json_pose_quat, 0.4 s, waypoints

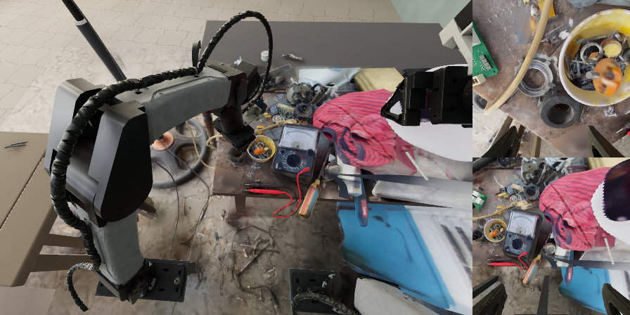R 279 -274 323, 49 0 -87, 1 -100 1, 93. L 369 23 66, 7 -8 -99, -71 -71 1, 67. Camera 61 -4 564, 45 5 -89, 6 -100 -2
{"right": {"position": [0.279, -0.274, 0.323], "rotation": [0.004, 0.967, 0.007, 0.253], "gripper": 0.093}, "left": {"position": [0.369, 0.023, 0.066], "rotation": [0.025, 0.923, -0.382, 0.048], "gripper": 0.067}}

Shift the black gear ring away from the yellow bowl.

{"left": {"position": [0.353, 0.024, 0.070], "rotation": [0.017, 0.915, -0.402, 0.039], "gripper": 0.068}}
